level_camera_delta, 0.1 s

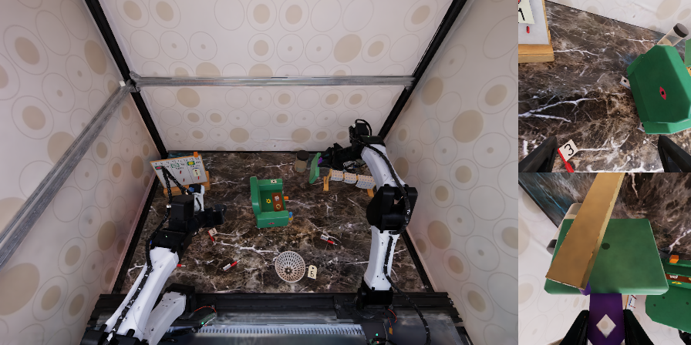R 276 704 645, -61 72 34, -20 27 -94, 30. L -168 709 409, 31 60 74, 93 -34 -11, 95. Camera 884, 0 77 64, 100 -1 0

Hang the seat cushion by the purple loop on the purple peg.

R505492505504500501470 L500500500
